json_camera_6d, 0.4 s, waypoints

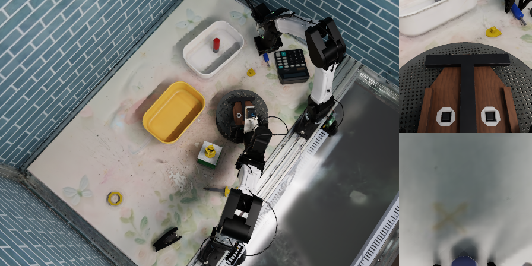R 270 -337 1552, -1 27 96, 96 -25 8, 33. L 173 -50 1376, -8 -70 71, 100 -8 3, 93. Camera 1417, 0 -27 -96
{"right": {"position": [0.270, -0.337, 1.552], "rotation": [-0.266, -0.930, 0.254, 0.964, -0.254, 0.078], "gripper": 0.033}, "left": {"position": [0.173, -0.050, 1.376], "rotation": [-0.041, -0.708, -0.705, 0.996, -0.084, 0.026], "gripper": 0.093}}

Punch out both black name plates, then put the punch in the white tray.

{"right": {"position": [0.270, -0.337, 1.552], "rotation": [-0.265, -0.930, 0.253, 0.964, -0.254, 0.077], "gripper": 0.032}, "left": {"position": [0.173, -0.042, 1.399], "rotation": [-0.045, -0.708, -0.705, 0.996, -0.082, 0.020], "gripper": 0.094}}
